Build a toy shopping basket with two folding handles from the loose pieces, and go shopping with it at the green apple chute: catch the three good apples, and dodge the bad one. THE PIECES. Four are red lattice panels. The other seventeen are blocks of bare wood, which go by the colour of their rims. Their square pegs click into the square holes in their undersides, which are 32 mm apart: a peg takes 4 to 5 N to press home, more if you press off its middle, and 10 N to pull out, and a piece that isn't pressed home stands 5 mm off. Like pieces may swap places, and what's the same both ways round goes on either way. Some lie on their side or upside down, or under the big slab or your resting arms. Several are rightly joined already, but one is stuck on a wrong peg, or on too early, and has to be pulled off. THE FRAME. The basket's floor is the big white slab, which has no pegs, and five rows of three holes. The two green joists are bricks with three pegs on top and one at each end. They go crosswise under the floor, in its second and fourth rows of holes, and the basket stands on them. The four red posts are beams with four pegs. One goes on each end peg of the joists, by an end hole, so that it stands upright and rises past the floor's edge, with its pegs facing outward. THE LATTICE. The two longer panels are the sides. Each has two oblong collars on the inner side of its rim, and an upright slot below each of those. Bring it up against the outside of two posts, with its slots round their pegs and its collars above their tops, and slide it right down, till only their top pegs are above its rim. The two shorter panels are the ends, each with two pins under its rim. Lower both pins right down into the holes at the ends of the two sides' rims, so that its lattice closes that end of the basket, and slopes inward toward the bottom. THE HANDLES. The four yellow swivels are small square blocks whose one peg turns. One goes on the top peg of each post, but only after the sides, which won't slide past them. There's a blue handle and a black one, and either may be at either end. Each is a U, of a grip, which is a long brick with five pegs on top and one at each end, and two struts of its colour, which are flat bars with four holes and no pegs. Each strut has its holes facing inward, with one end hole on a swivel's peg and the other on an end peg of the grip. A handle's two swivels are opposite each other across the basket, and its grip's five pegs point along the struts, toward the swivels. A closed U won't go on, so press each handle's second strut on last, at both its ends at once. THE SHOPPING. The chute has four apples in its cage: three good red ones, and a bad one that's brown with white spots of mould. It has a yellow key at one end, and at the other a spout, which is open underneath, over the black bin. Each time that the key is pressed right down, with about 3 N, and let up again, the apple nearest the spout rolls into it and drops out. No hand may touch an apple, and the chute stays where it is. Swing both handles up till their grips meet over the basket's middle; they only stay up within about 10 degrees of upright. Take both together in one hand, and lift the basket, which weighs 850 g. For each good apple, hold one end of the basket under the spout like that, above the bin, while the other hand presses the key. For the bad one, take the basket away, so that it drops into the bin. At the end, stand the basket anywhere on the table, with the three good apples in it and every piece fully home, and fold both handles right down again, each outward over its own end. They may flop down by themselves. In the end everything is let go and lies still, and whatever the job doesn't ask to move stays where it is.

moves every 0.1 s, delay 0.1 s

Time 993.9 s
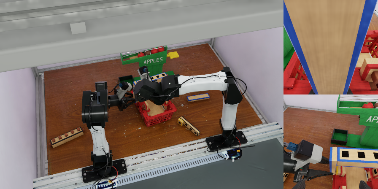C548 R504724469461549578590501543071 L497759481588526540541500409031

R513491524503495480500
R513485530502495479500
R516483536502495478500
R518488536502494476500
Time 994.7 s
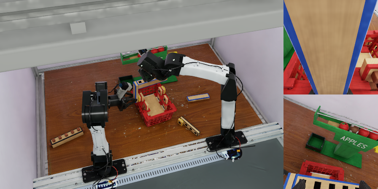C548 R513713490474556579583471548071 L497759481588526540541500409031

R519503526498492478500
R521505526497491477500
R517506521497492480500
R522509524496492479500
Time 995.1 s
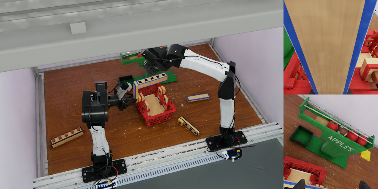C548 R519712500481560577573456552071 L497759481588526540541500409031

R523511524495490478500
R518510519495491482500
R522512521494491481500
R523513521493490480500
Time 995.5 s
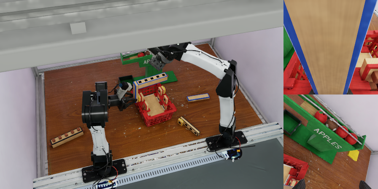C548 R526714509488566575561445558071 L497759481588526540541500409031

R518512517494491483500
R522515519493490482500
R525518518491489481500
R520516514492490484500
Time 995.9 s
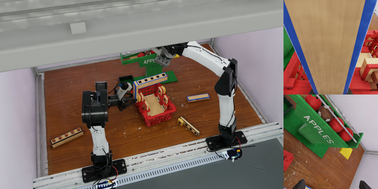C548 R533716516494571571547439564071 L497759481588526540541500409031

R524520515491490484500
R525523514489488483500
R521522510490489485500
R526528510488490484500
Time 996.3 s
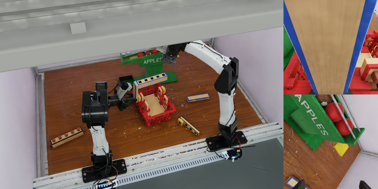C548 R541719522499575566533438571071 L497759481588526540541500409031

R527534508486488483500
R523532505486489485500
R526535504485489485500
R527537502484489486500
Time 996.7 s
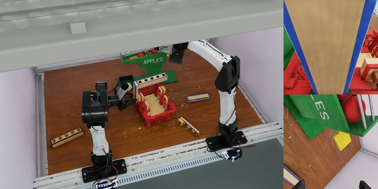C548 R550725527505581559518441579071 L497759481588526540541500409031

R524535500485490487500
R526537498484490488500
R525539495483489489500
R524539493483489490500
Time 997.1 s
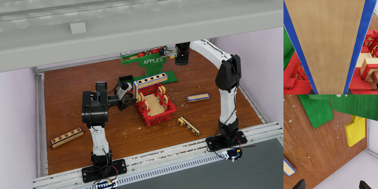C548 R558734529511586549505450586071 L497759481588526540541500409031

R524539490483490491500
R523539488483490493500
R523540485483491493500
R522539481483492494500
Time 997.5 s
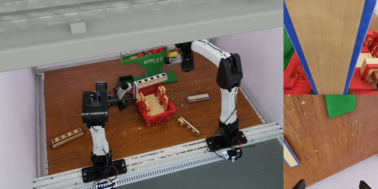C548 R566746527516592536493464593071 L497759481588526540541500409031

R521538478484492495500
R520538475484493496500
R514525480488495498500
R513521478489496499500
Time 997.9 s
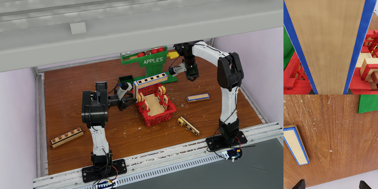C548 R574759522522595523485480597071 L497759481588526540541500409031

R513520476490496499500
R516524471488497498500
R513517476490498499500
R510511479492499500500
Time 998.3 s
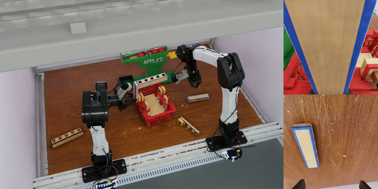C548 R578767517524596515482490598071 L497759481588526540541500409031

R508509480493499500500
R509509479493499500500
R509508480493500500500
R507505482494500500500
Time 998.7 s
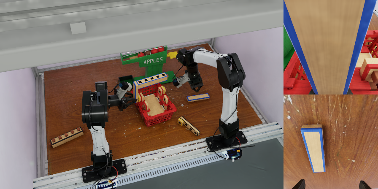C548 R579771513525596510480494598071 L497759481588526540541500409031

R506503483495500500500
R506502483495500500500
R507502482494500500500
R507503482494500500500
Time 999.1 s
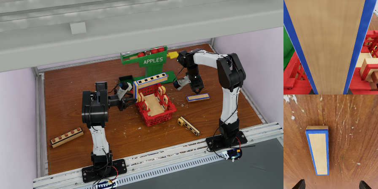C548 R580773512525596509480496598071 L497759481588526540541500409031

R507503482494500500500
R506501484495500500500
R505499486496500500500
R504498488496501500500
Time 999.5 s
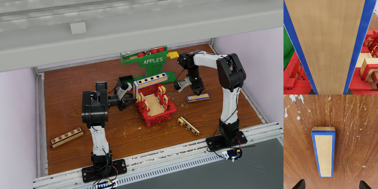C548 R581775510526596507480498598071 L497759481588526540541500409031

R504498488496501500500
R504498488496501500500
R504498488496501500500
R504498488496501500500
R504498488496501500500
R504498488496501500500
R504498490496501499500
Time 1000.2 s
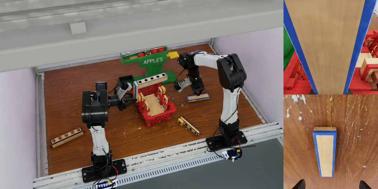C548 R581774509525597507480498598071 L497759481588526540541500409031

R503499493
R502500495
R502500497
R501500497
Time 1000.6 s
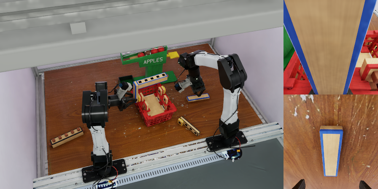C548 R582774508525597505480500598071 L497759481588526540541500409031

R501500497
R501500498
R501500498
R501500498
R501500498
R501500498
R501500498
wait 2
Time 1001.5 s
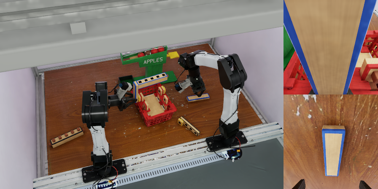C548 R582774507526597504480501598071 L497759481588526540541500409031

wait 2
R501504501
R502508501
R504515502
R505521502
R505525503501499500500
R504525505
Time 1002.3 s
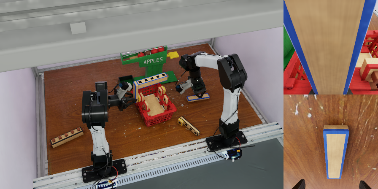C548 R584777507526597503482502598071 L497759481588526540541500409031

R502521505
R501519506
R501518505
R502519504
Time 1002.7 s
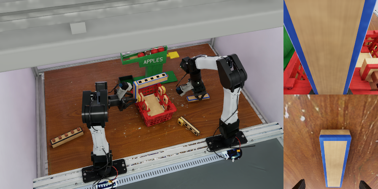C548 R585781507525597505482500598071 L497759481588526540541500409031

R503518503
R503518503
R503515503
R502514502
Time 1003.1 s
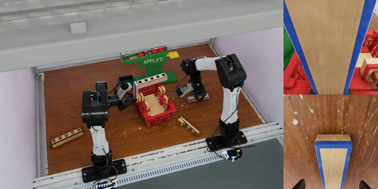C548 R585784508525597505482500598071 L497759481588526540541500409031

R503514502
R502512501
R502511500
R502509500
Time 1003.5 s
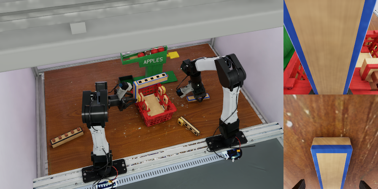C548 R585786508525597505482499598071 L497759481588526540541500409031

R502509500
R502509500
R502509500
R502509500
R502508499
R502508499
R502508499
R502508499
R502508499
R502507499
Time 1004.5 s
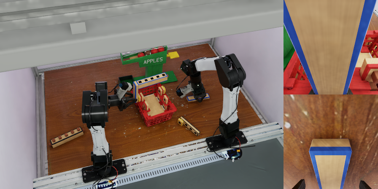C548 R585787508525597505481500598071 L497759481588526540541500409031

R501505500
R500502501
hold
hold
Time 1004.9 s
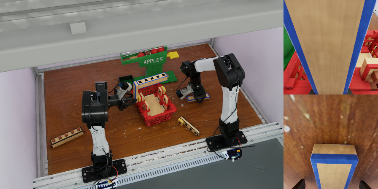C548 R586788508525597504480501598071 L497759481588526540541500409031

hold
R501500500501501500460
R501500500501501500460
R501500500501501500460
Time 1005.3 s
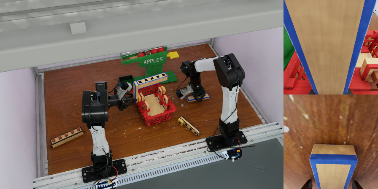C548 R586788508525597504480501598042 L497759481588526540541500409031

R500499501501501500468
R500499501501501500470
R500499501501501500470
R500499501501501500470
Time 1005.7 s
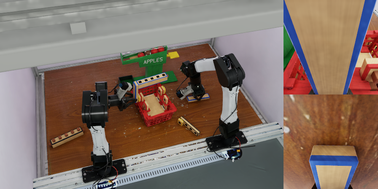C548 R586788508525597504480501598031 L497759481588526540541500409031

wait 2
R500494501
R500490501
R500483501
R500476501
R500471502
R499467504
R499472504503501501490
